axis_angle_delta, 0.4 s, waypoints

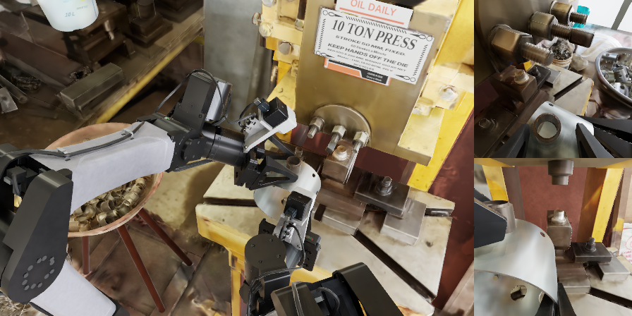R 330 -27 148, 100 -6 -7, -6 -100 2, 4. L 358 27 215, 40 -83 -39, -89 -46 5, 50. Camera -87 -100 757, 59 30 -76, 45 -89 0

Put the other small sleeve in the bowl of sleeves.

right position: 0.0 0.0 0.0; rotation: 0.84 -0.05 0.55 0.6; gripper: 0.0
left position: 0.7 -0.2 0.3; rotation: 0.11 -0.79 0.60 1.6; gripper: 5.0
